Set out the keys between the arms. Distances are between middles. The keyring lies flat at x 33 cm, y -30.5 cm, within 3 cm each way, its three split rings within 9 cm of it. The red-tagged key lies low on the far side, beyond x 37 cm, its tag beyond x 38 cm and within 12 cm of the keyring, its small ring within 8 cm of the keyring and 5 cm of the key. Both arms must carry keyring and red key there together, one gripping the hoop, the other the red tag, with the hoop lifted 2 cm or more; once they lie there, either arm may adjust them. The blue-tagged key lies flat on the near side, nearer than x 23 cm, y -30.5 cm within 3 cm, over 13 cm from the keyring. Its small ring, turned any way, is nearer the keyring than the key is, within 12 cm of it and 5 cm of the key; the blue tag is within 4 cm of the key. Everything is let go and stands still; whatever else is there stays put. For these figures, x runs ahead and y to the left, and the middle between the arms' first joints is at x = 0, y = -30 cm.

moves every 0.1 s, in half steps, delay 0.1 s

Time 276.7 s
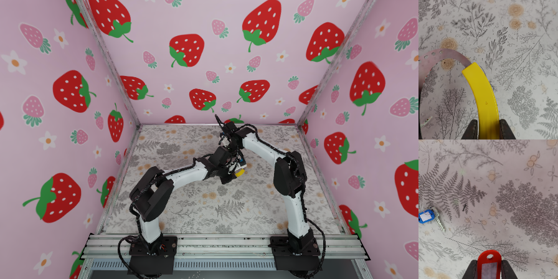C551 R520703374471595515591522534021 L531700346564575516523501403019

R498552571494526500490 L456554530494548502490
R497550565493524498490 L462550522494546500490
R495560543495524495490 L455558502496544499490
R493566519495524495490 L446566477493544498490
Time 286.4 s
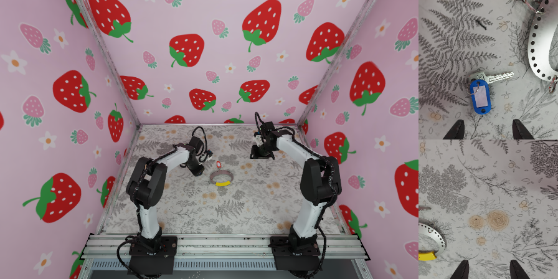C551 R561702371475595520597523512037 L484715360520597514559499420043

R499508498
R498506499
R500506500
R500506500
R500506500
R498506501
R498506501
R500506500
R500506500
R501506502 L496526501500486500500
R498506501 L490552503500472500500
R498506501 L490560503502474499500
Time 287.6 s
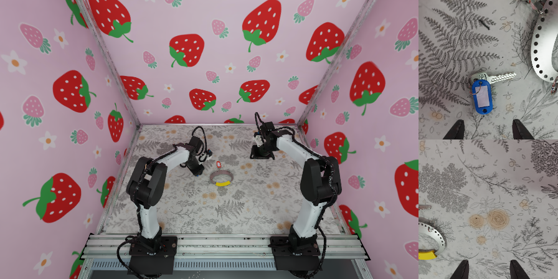C551 R561702371475595520597523512037 L484715360520597514562499422043

R498506501 L494558500500482500500
R501506502 L500536506504492499500
R501506502 L503524510508496498500
R501506502 L501522502506498498500
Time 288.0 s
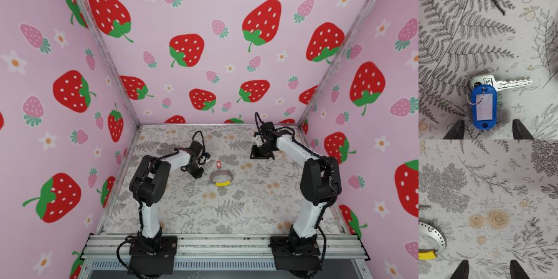C551 R561702371475595519597523512037 L483723360518597515569498427043

R498506501 L497524495
R498506501 L497522495
R499506502 L496522493
R501506502 L496524493
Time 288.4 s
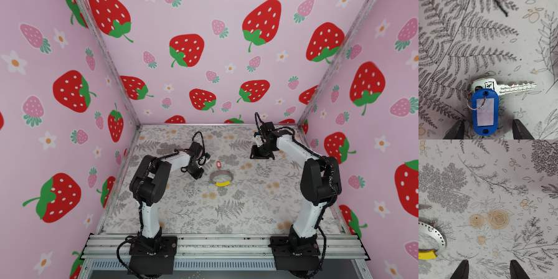C551 R561702371475595519597523512037 L483724360518597516569499428043

R501506502 L495526491
R499506502 L495526491500500500460
R499506502 L496526493500500500460
R499506502 L496526486498500501477
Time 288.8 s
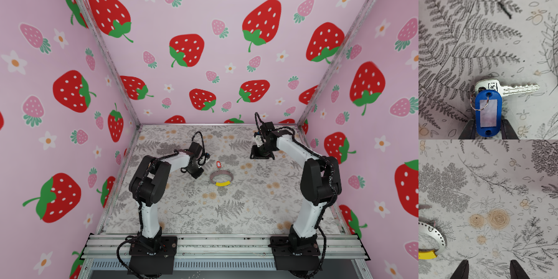C551 R561702371475595519597523512037 L483724360518597518569500428022

R501506502 L496526486498500501480
R501506502 L496526486498502501480
R501506502 L496526486498502501480
R499506502 L500502494
R499506502 L504478501
R499506502 L504452501
R499506502 L505426503
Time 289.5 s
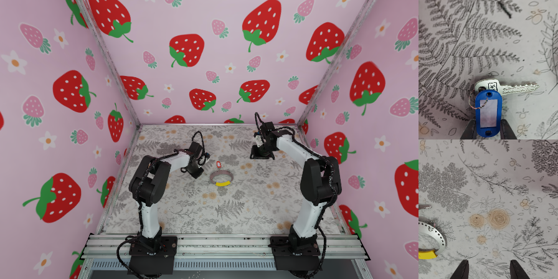C551 R561702371475595519597523512037 L483723361518597517570500428021

R501506502 L503440497
R501506502 L499458490
R501504502 L499474488
L500478492
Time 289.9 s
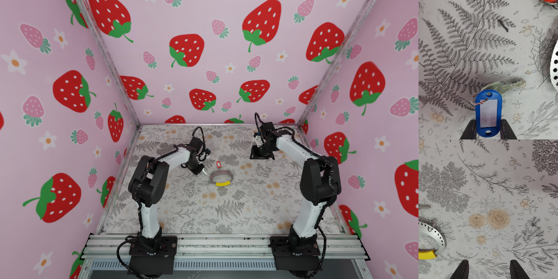C551 R561702371475595519597523512037 L483717362517597516569499428021

L501478498
L504478499
L504476501
L504476501505500497490
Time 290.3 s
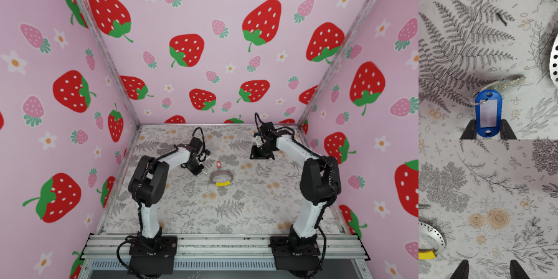C551 R561702371475595519597523512037 L483718361516598514569499428021

L504476501505500497490
L504476501505502497490
L505476503505502497490
L505476503505502497490
L505476503507502496490
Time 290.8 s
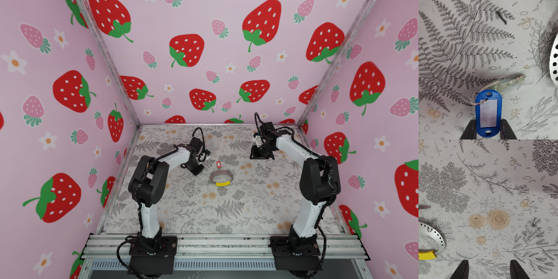C551 R561702371475595519597523512037 L483718361516598514570499428021

L505478503505502497490
L505478503505502497490
L505478503505502497490
L505478503505502497490
L505478503505502497490
L505478503505502497490
L505482503505502497490
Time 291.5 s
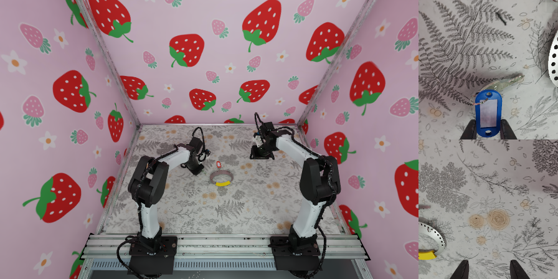C551 R561702371475595519597523512038 L483717361516598514570499428021

L504488501
L504498499
hold
L502502499
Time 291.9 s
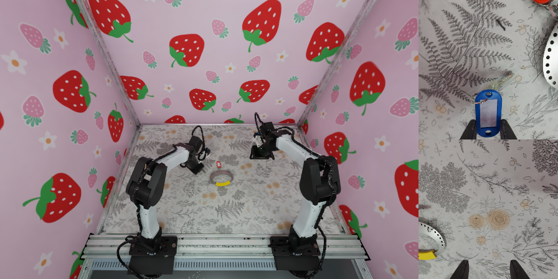C551 R561702371475595519597523512038 L483714361517597516570500428021

L504502499
L506474478500506500490
L512446458500512500490
L514434434500516500490
L514440420500518500490
L511460408496520501490
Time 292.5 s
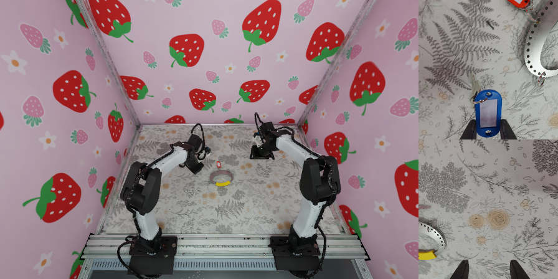C551 R561702371475595519597523512038 L484705357519596519567501426021

L503490396491520505490
L502506392489520505490
L502512392489518505490
L502514421493514504490
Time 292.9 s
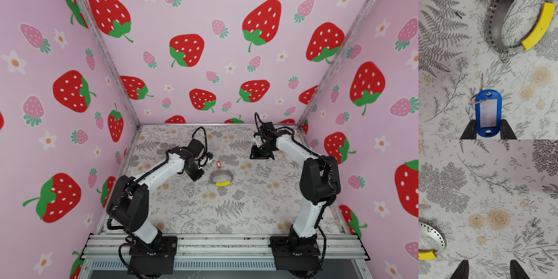C551 R561702371475595519597523512038 L485699343521596518561501420021

L503518425493512504490
L503524418495512503490
L503528404493514504490
L501522427495510503490
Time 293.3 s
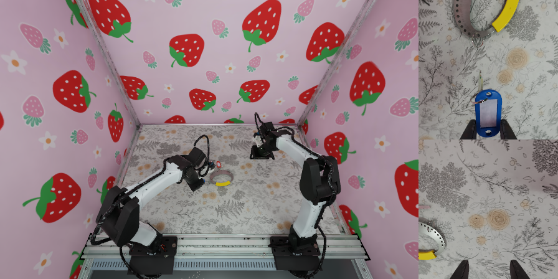C551 R561702371475595519597523512038 L486699331522596515554501416021

L505522434497508503490
L510528429497508505490
L513536410495510505490
L510528435497506503490
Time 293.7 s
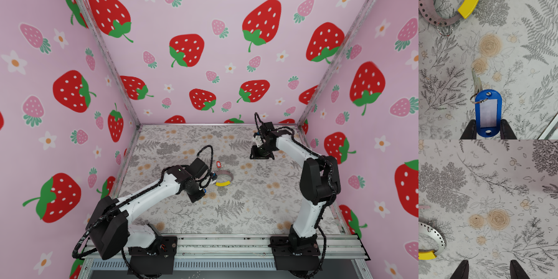C551 R561702371475595519597523512038 L488699319523596512547500412021

L519530447499504502490
L533538452499504504490
L543544443499508504490
L556556462499506502490
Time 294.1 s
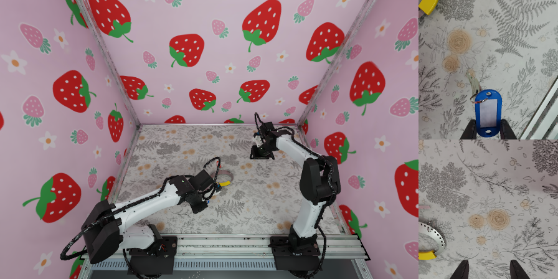C551 R561702371475595519597523512038 L492701308524597510541499409021

L563566487
L554564502
L547564529
L543558553
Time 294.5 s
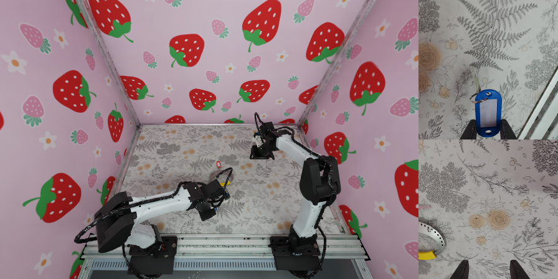C551 R561702371475595519597523512038 L500709304523597507538498407021

L534548549
L529552548
L527550540505504497490
L521550534504506499490
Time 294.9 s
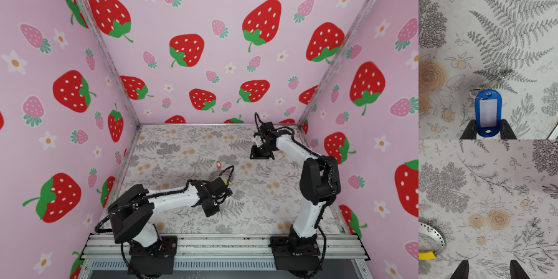C551 R561702371475595519597523512038 L503715310522597508541498409021

L517544535504506499490
L517534535504504499490
L518528537
L516526531
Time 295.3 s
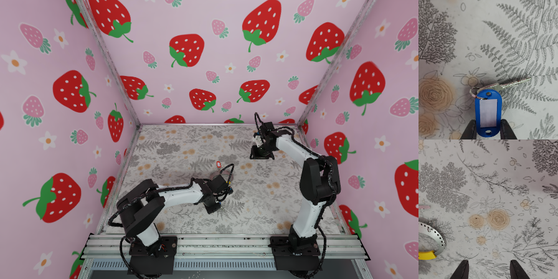C551 R561702371475595519597523512038 L505720315522597509541499409021

L513524526
L510522520
L510520520
L510520520
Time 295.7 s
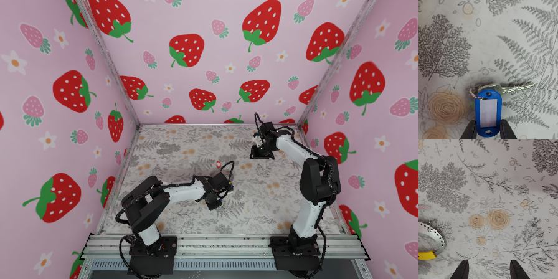C551 R561702371475595519597523512038 L507721319523597510541500409021

L509522518
L505522511
L503522505
L504520501
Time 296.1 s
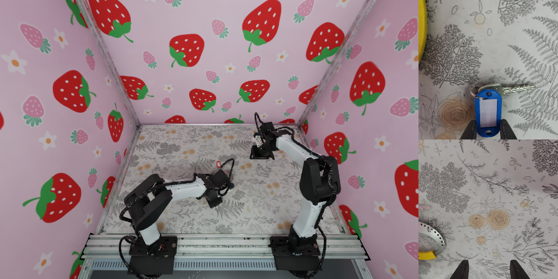C551 R561702371475595519597523512038 L507721322523597511541501409021

L504520501
L504520501
L504522499
L504522499
L504522499
L504522499
L504522499
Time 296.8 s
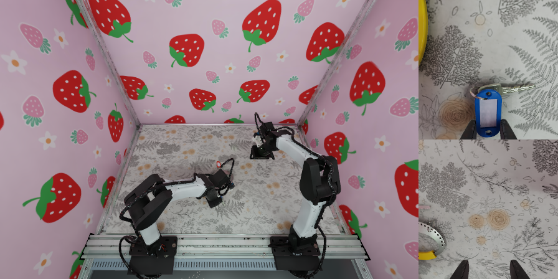C551 R561702371475595519597523512038 L507721322523597511540501409021

L502518499
L502510499
hold
hold
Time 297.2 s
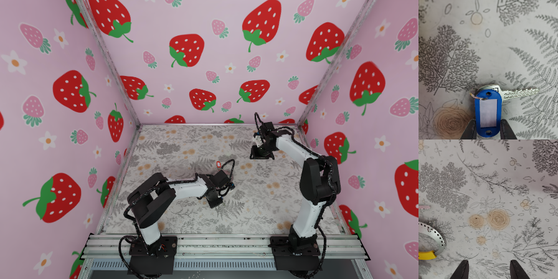C551 R561702371475595519597523512038 L508723322522597510539500408021

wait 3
L498502499
L498502499
hold
L498502499
L498502499
hold
hold
L500502494
L503500489
L506500484
L506502482
L504502484
L503502489
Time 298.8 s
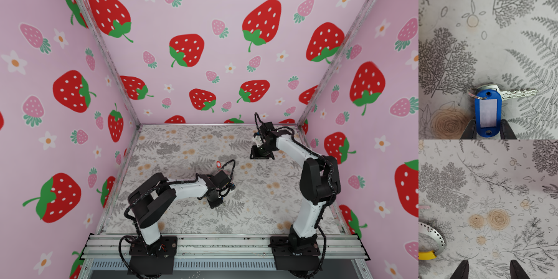C551 R561702371475595519597523512038 L509723321523597510539500408021

L500502492
L500500492
L500502492
L500502492
L500502492
L500502492
L500502492
L498502494
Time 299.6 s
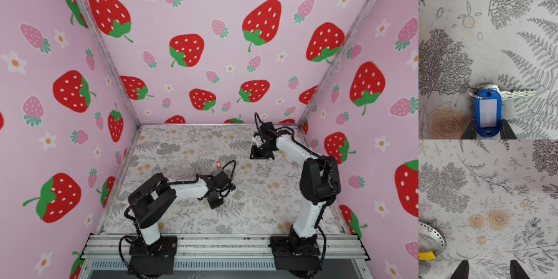C551 R561702371475595519597523512038 L509724320523597509539500408021

L497500497
hold
hold
hold
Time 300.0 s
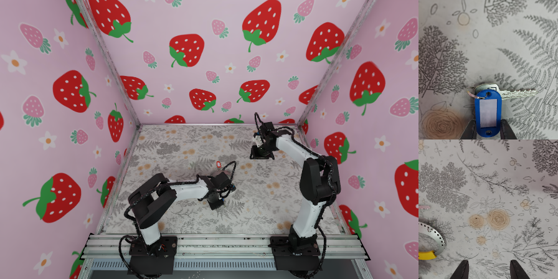C551 R561702371475595519597523512038 L509724320522597509539499408021

L498498501502500499514
L498498501502500499513
L500496500502500499512
L501496502
L501496502
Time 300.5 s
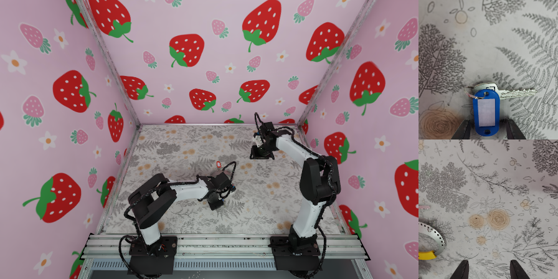C551 R561702371475595519597523512038 L509724319522597509539499408033

L501496504
L499472504
L499446504
L488406503
L479370508
L479394506
L479438499
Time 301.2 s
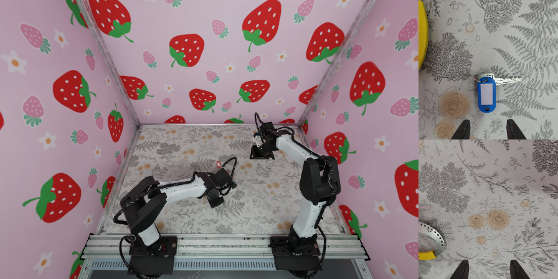C551 R561702371475595519597523512038 L509712320525596510539500408033

L476484496496502507500
L481500497494502508500
L488496501
L491496505
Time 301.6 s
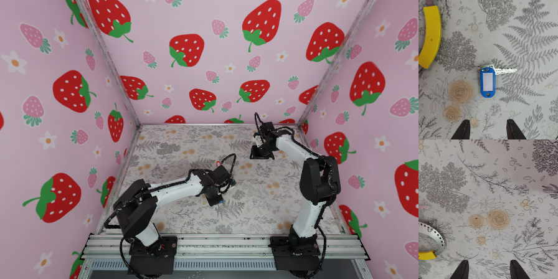C551 R561702371475595519597523512038 L507708319524597510540499408033

L493494506
L493494506
L495494505
L496494507
L496494507
L496494507
L496494507
L496494507
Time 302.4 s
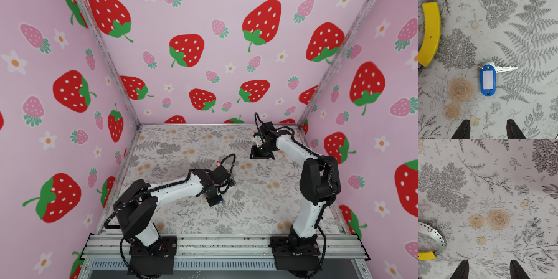C551 R561702371475595519597523512038 L507708319523597509540499408033

L497494505
L501494504
hold
hold
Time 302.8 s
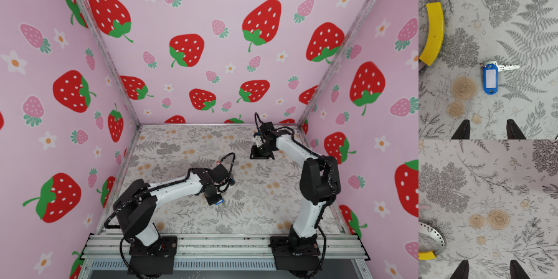C551 R561702371475595519597523512038 L506707320523597509539500408033

hold
hold
hold
hold
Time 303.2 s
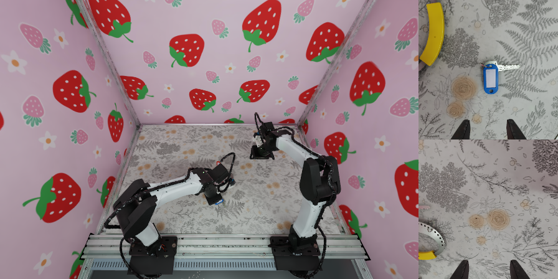C551 R561702371475595519597523512038 L506707320523597509539500408033

hold
hold
hold
hold
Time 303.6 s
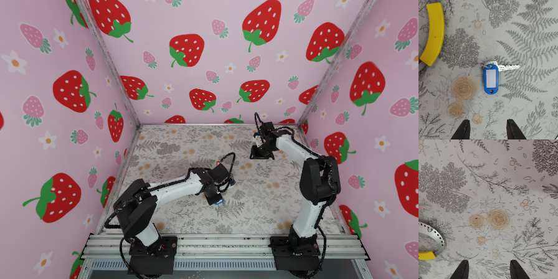C551 R561702371475595519597523512038 L506707320523597509539500408033

hold
hold
hold
hold
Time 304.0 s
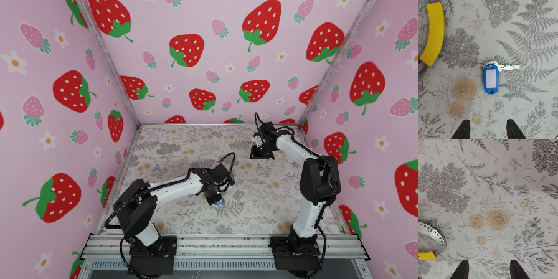C551 R561702371475595519597523512038 L506707320523597509539500408033

done
